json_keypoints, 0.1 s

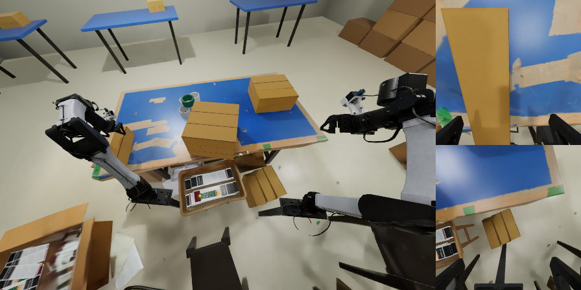R 274 -440 309, 47 1 -88, 1 -100 -1, 95. L 308 674 143, 6 0 -100, 23 -97 2, 95. Camera -84 3 717, 52 7 -85, 8 -100 -3
{"right": {"points": [217.7, -442.0, 415.3, 273.3, -383.2, 309.8, 274.6, -497.7, 308.8]}, "left": {"points": [301.1, 674.8, 262.9, 321.0, 618.7, 144.0, 295.0, 730.3, 142.2]}}

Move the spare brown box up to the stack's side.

{"left": {"points": [299.8, 688.2, 251.9, 314.8, 630.7, 132.9, 288.0, 742.1, 130.9]}}
